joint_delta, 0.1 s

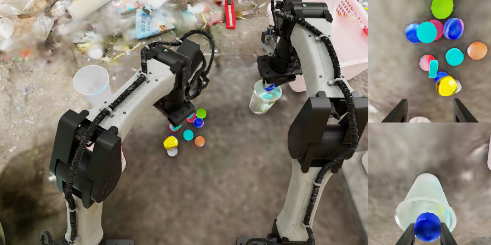R joints -1 125 120 -85 -1 -11, 421 -238 132, -1 2 -100, 15 -99 -2, 28. L joints -31 117 99 -71 -1 18, 341 29 99, 2 0 -100, -76 -66 -2, 50. Camera -6 6 817, 41 -1 -91, -1 -100 0

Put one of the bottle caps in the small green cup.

R504485484513512500489 L501520485534506516499
